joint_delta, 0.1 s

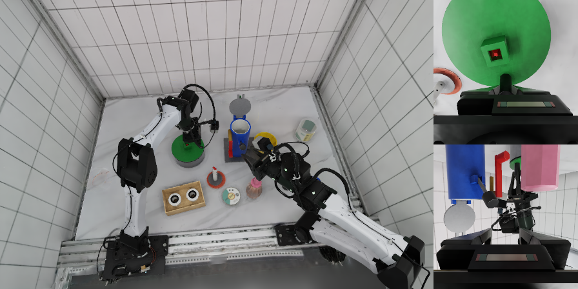R joints 40 42 31 -4 0 -1, 239 -108 243, 74 62 -26, -64 77 0, 41. L joints -25 125 112 -69 14 63, 394 71 102, 1 -28 -96, 100 0 0, 18. Camera -121 13 933, 50 -2 -86, -7 -100 -2

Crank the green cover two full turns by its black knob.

L506511512499501507495
